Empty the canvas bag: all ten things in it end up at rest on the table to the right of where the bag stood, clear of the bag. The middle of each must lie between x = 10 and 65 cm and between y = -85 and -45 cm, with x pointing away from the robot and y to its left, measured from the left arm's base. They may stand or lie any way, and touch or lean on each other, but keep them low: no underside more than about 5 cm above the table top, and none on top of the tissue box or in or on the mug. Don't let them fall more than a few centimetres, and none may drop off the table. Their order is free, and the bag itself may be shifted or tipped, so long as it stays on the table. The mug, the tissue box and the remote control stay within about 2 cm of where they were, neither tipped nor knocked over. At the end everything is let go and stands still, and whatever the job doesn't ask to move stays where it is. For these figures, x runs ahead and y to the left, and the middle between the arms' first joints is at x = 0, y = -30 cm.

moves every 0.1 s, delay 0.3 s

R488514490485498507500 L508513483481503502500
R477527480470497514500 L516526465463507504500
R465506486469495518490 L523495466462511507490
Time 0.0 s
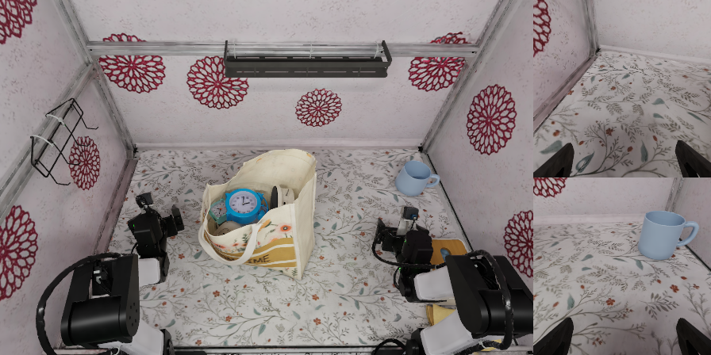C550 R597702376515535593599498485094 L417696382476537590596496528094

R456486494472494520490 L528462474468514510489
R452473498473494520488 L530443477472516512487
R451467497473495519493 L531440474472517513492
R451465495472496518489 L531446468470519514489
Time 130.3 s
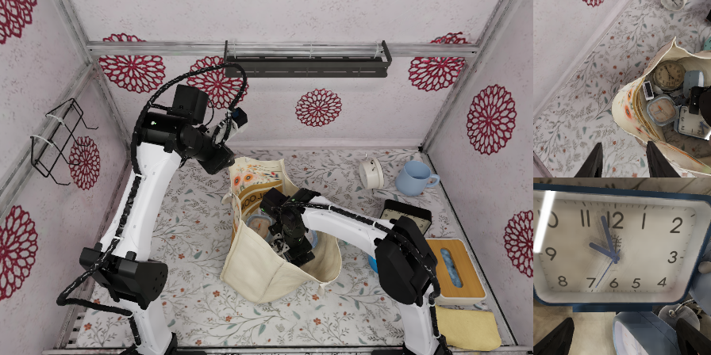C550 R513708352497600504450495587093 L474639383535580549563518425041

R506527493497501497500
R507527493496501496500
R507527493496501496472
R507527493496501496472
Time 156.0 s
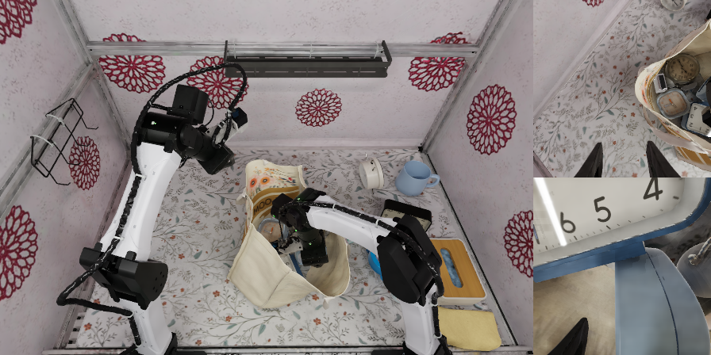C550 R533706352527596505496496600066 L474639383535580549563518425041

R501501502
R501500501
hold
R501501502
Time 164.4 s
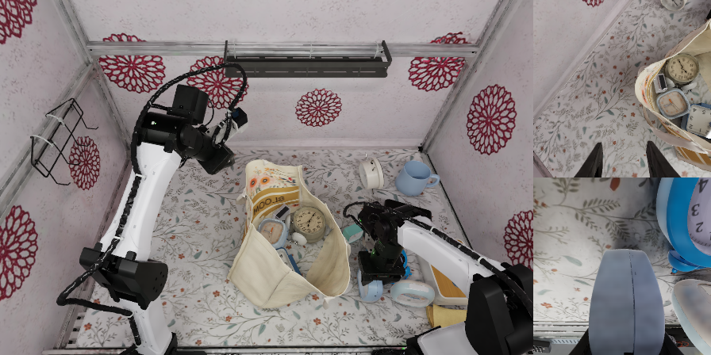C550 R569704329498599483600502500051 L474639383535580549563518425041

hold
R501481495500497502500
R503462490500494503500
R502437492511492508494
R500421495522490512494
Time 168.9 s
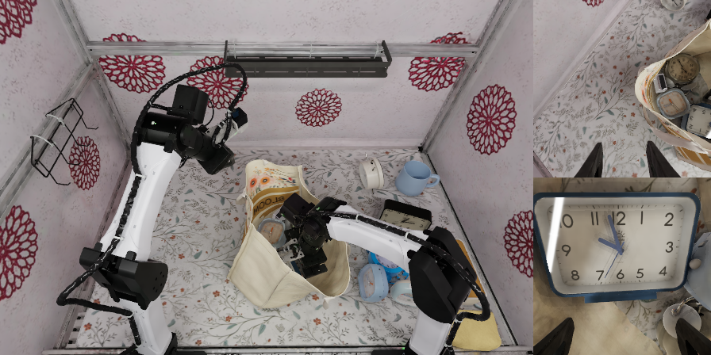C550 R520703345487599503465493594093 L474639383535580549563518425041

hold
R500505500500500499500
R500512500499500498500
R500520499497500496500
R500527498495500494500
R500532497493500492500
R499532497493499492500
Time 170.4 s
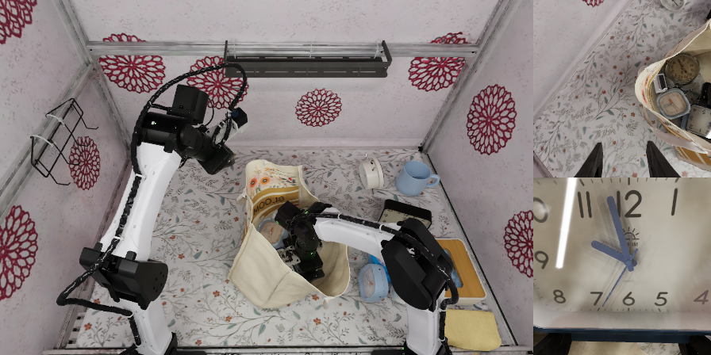C550 R521715344494600494465503594087 L474639383535580549563518425041

R497504500499500499484
R498504500
R498504499
R501499499501501498490
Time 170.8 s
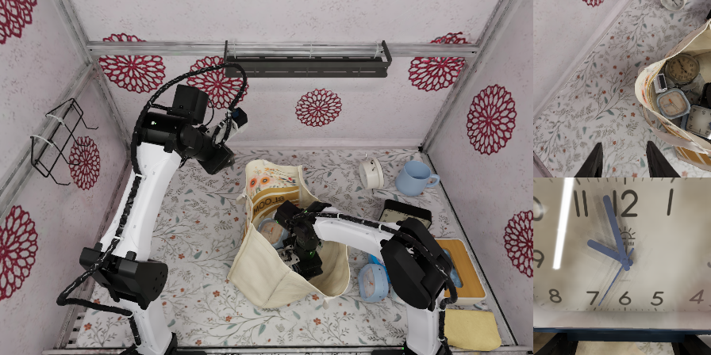C550 R520715344494600494465503594081 L474639383535580549563518425041

R504493500502503498490
R508486500503506497490
R512478500505508496490
R514474500505509496490
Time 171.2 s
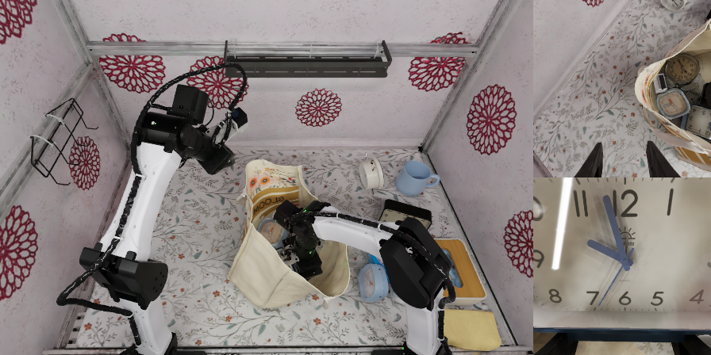C550 R520715344495600494466504594081 L474639383535580549563518425041

R516471501506509496490
R514473501506507497490
R509475502505505500490
R505477502505503501490
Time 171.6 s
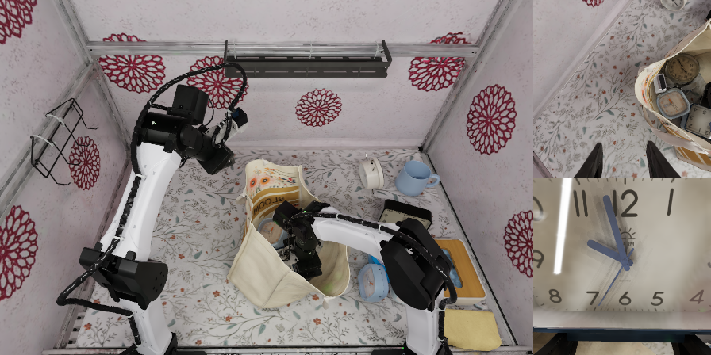C550 R521714344498600495471504596081 L474639383535580549563518425041

R503479503504502502490
R502479503504502502490
R502479503505501503490
R501480503504501503490
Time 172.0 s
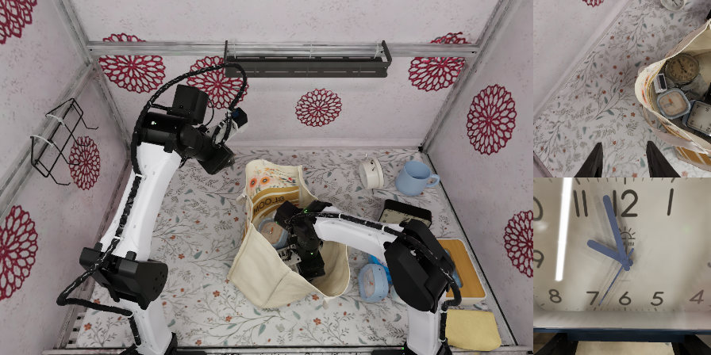C550 R524713344501600496475504597081 L474639383535580549563518425041

R500485503503501503490
R500494502
hold
R499502501
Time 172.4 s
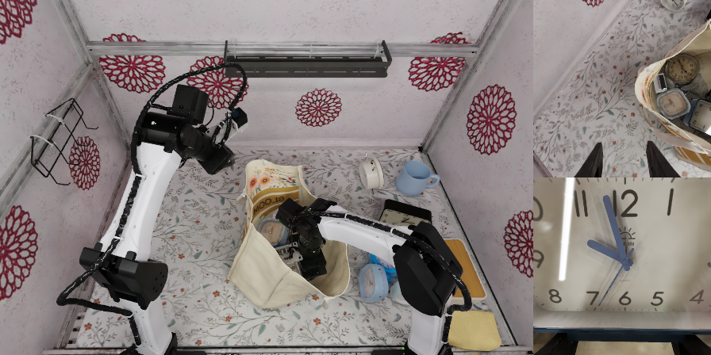C550 R524708344499600499475501597081 L474639383535580549563518425041

R499502501
R499502501
R499502501
R499502500
R499502500
R499502500
R499502501
R499502500
R511486510508493492490
R523471520515486483490
R523457529521483480490
R520448533524483480490
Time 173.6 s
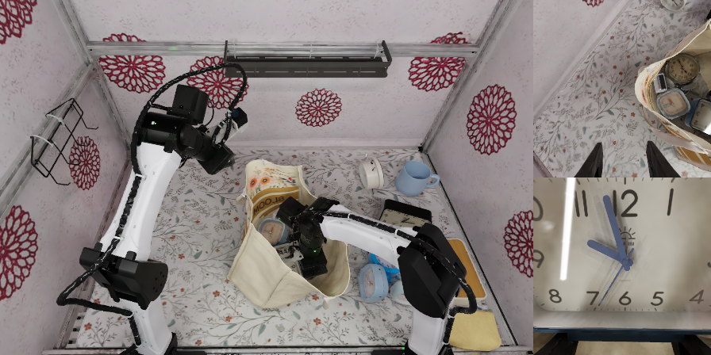C550 R524707344499600500475500597081 L474639383535580549563518425041

R511446530523484483490
R505446529522486484490
R502451525520489486490
R502459520516491487490
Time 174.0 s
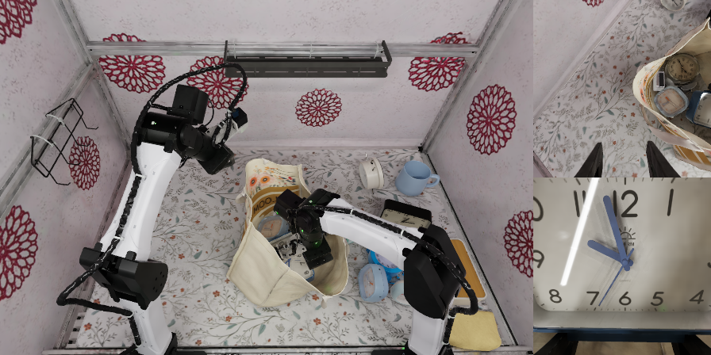C550 R528697351512598516461490592081 L474639383535580549563518425041

R505471513510492486490
R506479508506493485490
R504483505503493487490
R502484502500492490490
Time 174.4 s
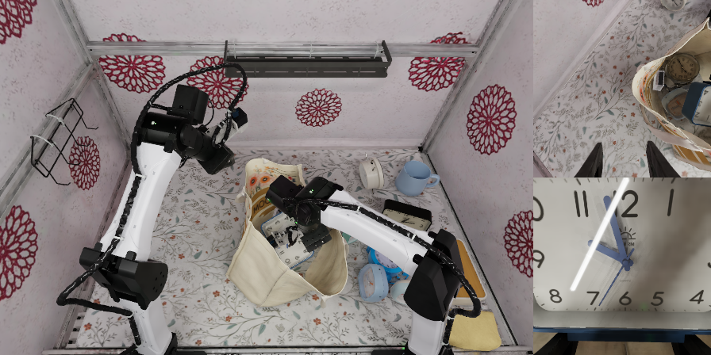C550 R525681359515591538452473584081 L474639383535580549563518425041

R500481500497492494490
R498480500495493498490
R500477502496495501490
R503477503497497503490
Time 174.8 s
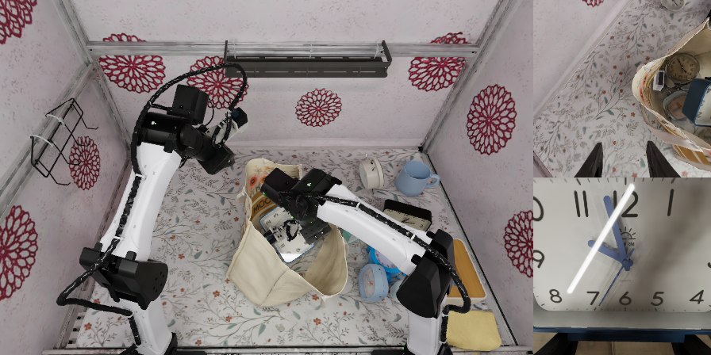C550 R524674361518589542447473580081 L474639383535580549563518425041

R506487503498498501490
R507497502498499499490
R506505500497498496490
R504506499497498496490
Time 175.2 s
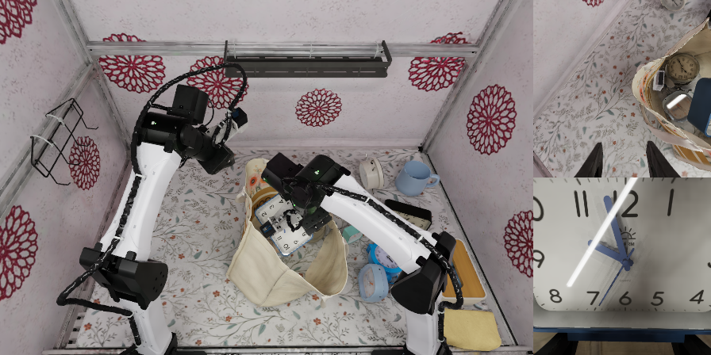C550 R521664362510590543445469578081 L474639383535580549563518425041

R504505499498498496490
R503505500499499497490
R503504501499499497490
R502504501
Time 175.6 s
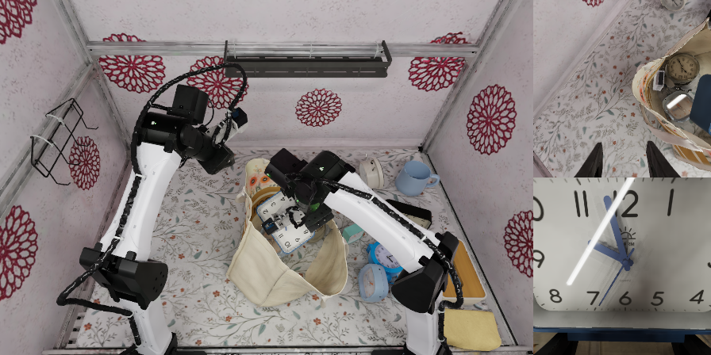C550 R522663362510590542445470578081 L474639383535580549563518425041

R502504501
R502503501
R502500501
R502499501
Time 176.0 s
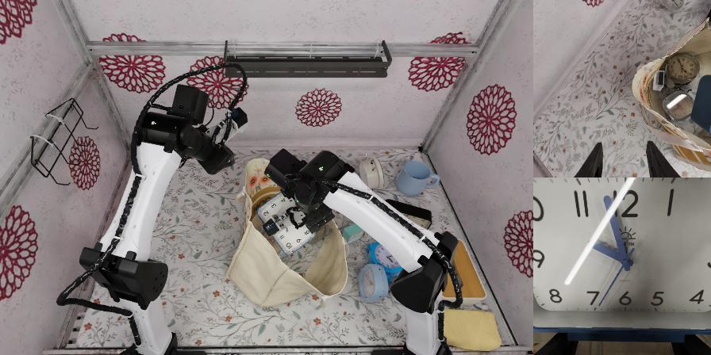C550 R522664362511591541444472578081 L474639383535580549563518425041

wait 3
R500489501502501507490
R499478502504502514490
R502471495506504517490
R505463486509506519490
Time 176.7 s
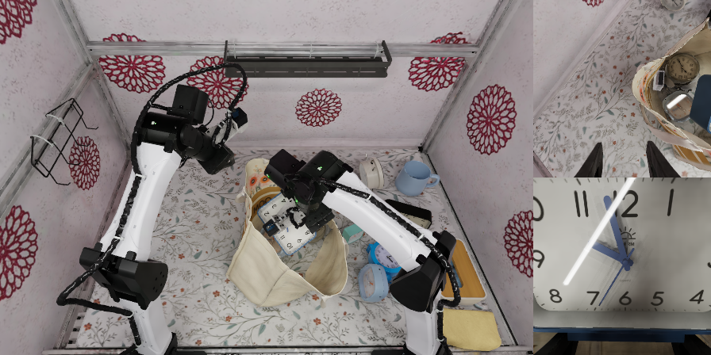C550 R523664362512591541443473578081 L474639383535580549563518425041

R506461476510505517490
R506465471509504515490
R505467477508502512490
R502468482508500510490
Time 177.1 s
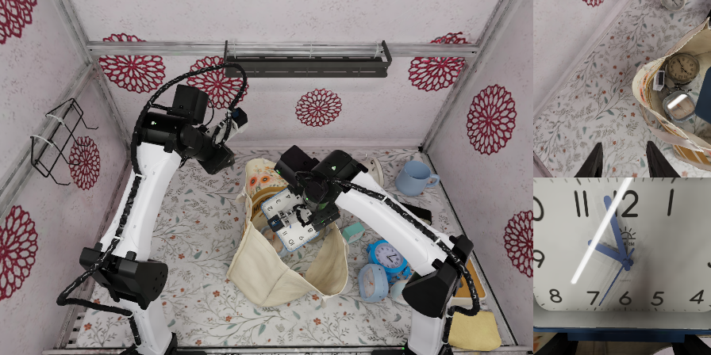C550 R526660361506590544450465579081 L474639383535580549563518425041

R499465491508499509490
R498463496508499507490
R493457498509501511490
R488454499509503515490
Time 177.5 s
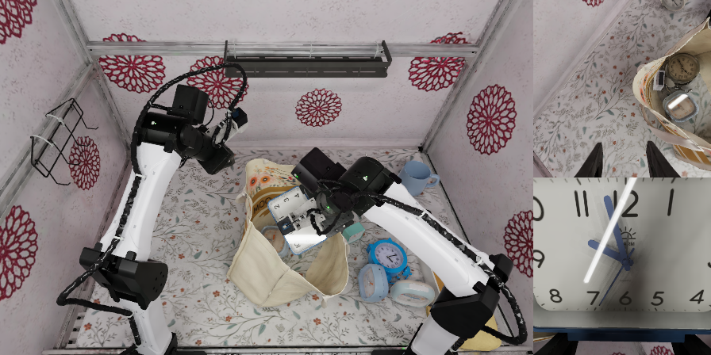C550 R529651355499587549454456577081 L474639383535580549563518425041

R490466501505513520490
R494477504500521525490
R501485509496531530490
R505487513494538535490
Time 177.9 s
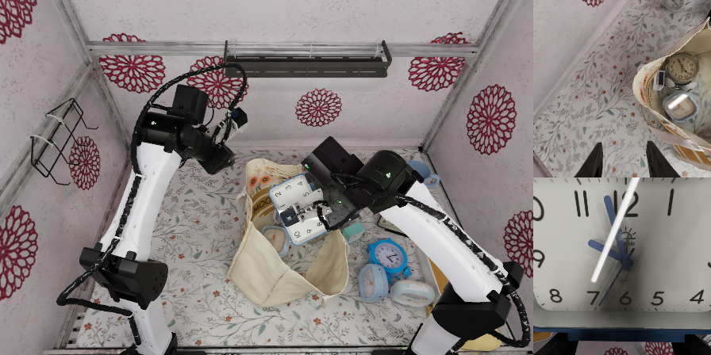C550 R529640355492583556460446574081 L474639383535580549563518425041

R510485518494543539490
R510483519494545541490
R510484520494546542490
R510484521495547542490
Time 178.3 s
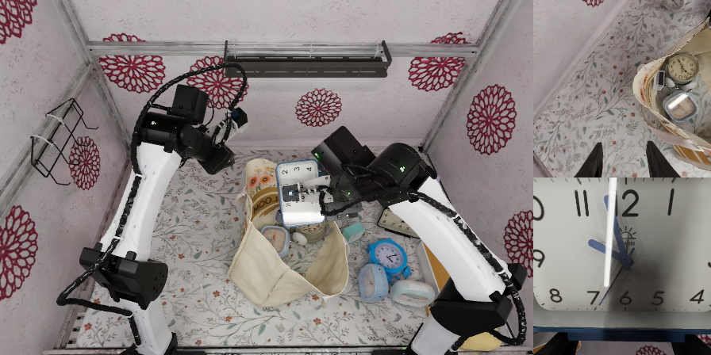C550 R532636358491582556495443582081 L474639383535580549563518425041

R510488524494547542490
R510490528494548542490
R510497532494548541490
R510503535495548540490
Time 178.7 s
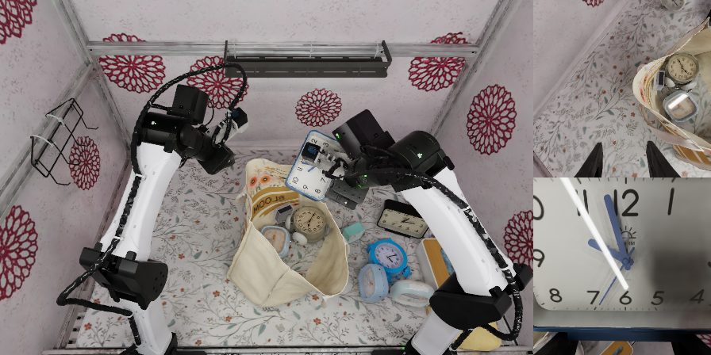C550 R540634364491583556551456574081 L474639383535580549563518425041

R512520536493547535490
R512535539491546532490
R511553539489542526490
R509564539488539522490
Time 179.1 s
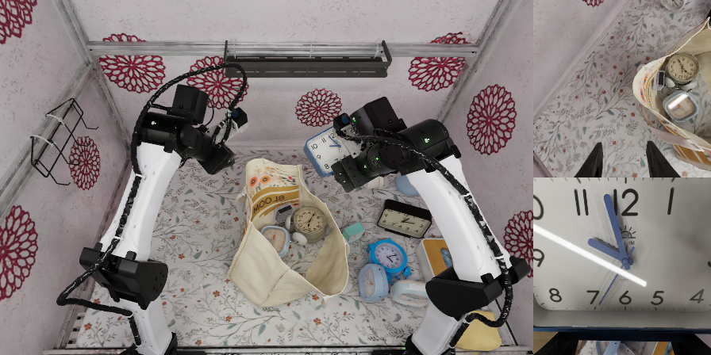C550 R549637372492585552590484540081 L474639383535580549563518425041

R505570536488534517490
R503571534490530514490
R501572531491526511490
R502573529491523508490
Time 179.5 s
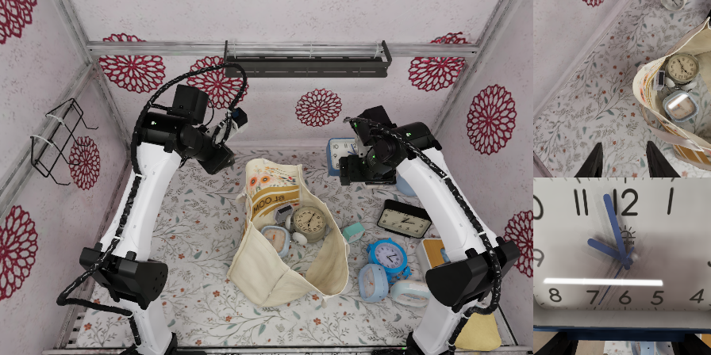C550 R558657380499593537600503497081 L474639383535580549563518425041

R503573529491520506490
R504575528491518504490
R504567525492515503490
R504558521493512502490
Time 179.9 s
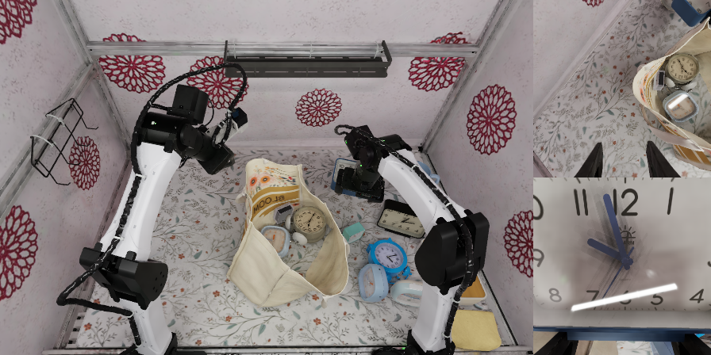C550 R562684385502598519595504470081 L474639383535580549563518425041

R500540515497507502490
R497524513501504502490
R495510511504502503490
R495506508504502503490
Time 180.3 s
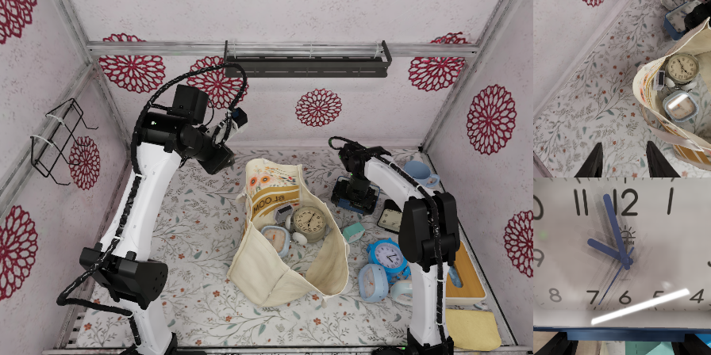C550 R566708390505600504590497457081 L474639383535580549563518425041

R495506504502502502490
R496503503502502502490
R496501504502501502490
R496501503
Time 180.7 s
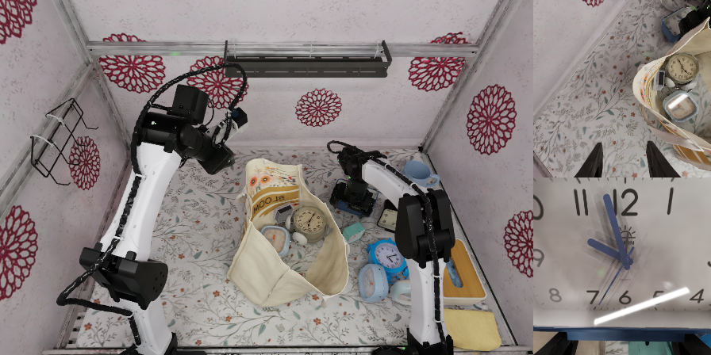C550 R566713392504600505589498455081 L474639383535580549563518425041

R496500503
R496500502
R497500502
R498500501
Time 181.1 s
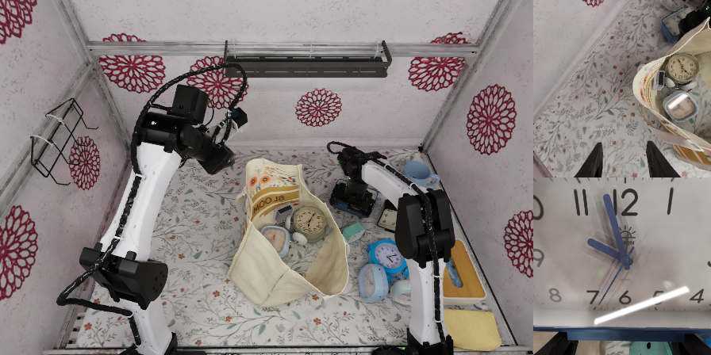C550 R566713392504600506589499455081 L474639383535580549563518425041

hold
hold
hold
hold
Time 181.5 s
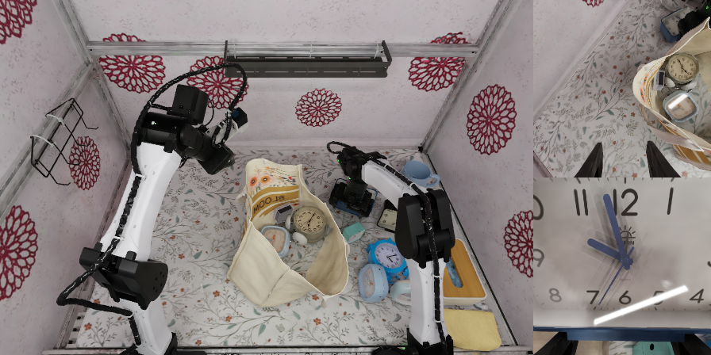C550 R565713393503600507589500454081 L474639383535580549563518425041

R500500500500500500514
R500500500500500500513
R500500500500500500511
hold
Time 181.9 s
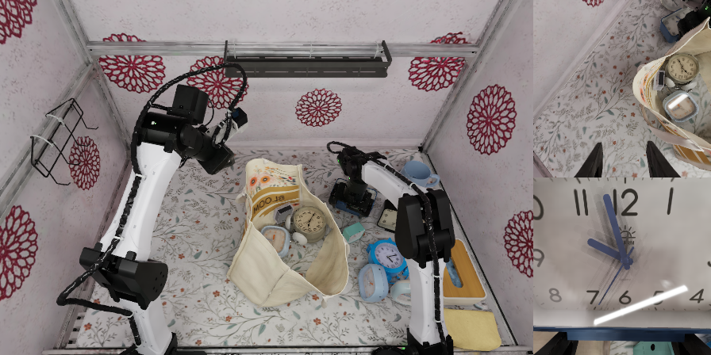C550 R565713393503600507589501454082 L474639383535580549563518425041

R500500498
R500500498
R499482493500499500500
R498464487501499502500
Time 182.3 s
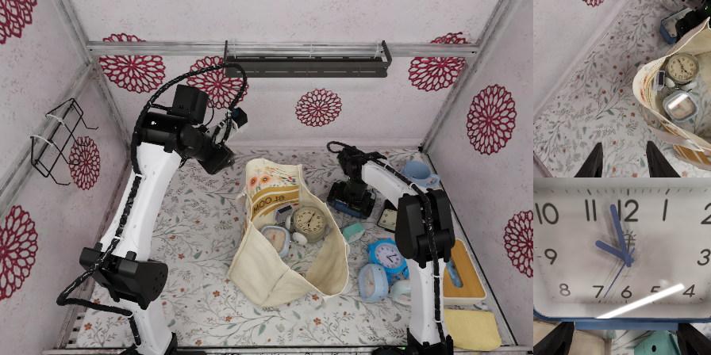C550 R565713393502600507589501454093 L474639383535580549563518425041

R497441475504497503493
R496421465508496505493
R494414456510494506489
R491418452509493506492
R488428452508491506488
R487435451506490505492
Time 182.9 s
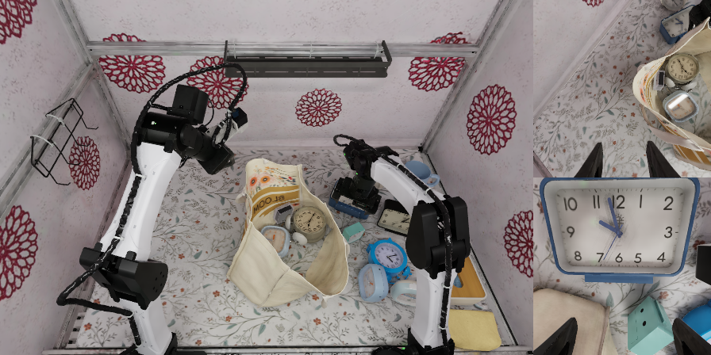C550 R565697387500599513589506455085 L474639383535580549563518425041

R486438451506488504486
R484436452507487504489
R476432457511484504480
R470430460513481504486
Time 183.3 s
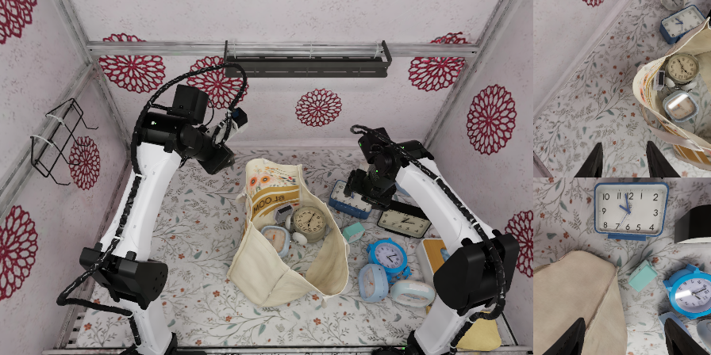C550 R562672374492597525591517462070 L474639383535580549563518425041

R453437465516477504477
R441445471517473504483
R426465478518471504484
R419480485519471504493
